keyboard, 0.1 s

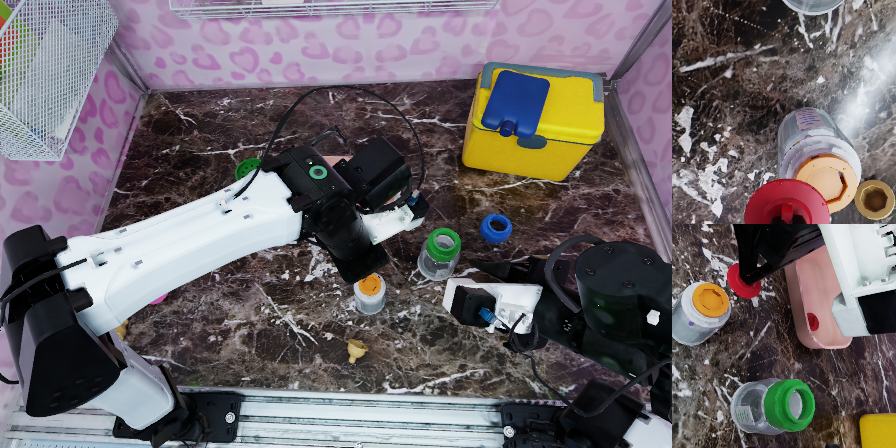R 136 475 165, -56 58 59, 23 -58 78, 27. L -4 559 228, 20 98 7, 45 -3 -89, 3. Camera 699, -7 88 46, 100 8 0

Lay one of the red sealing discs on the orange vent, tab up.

R> x1 L> s3 x3
